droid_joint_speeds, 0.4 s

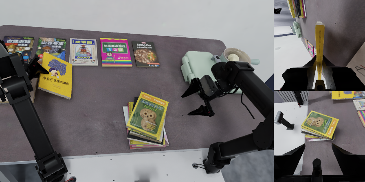R joints -1 75 62 -79 -41 -89, 201 -194 170, -2 65 -76, 100 -2 -4, 87. L joints 27 135 110 -84 55 -151, 422 371 97, 23 -81 -54, -2 55 -84, 13. Camera -251 201 839, 60 -23 -77, -14 -97 18

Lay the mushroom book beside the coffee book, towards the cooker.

[0.00, 0.01, 0.01, 0.00, 0.00, 0.00, 0.00, 0.00, 0.00, 0.00, 0.00, 0.00, 0.00, 1.00]
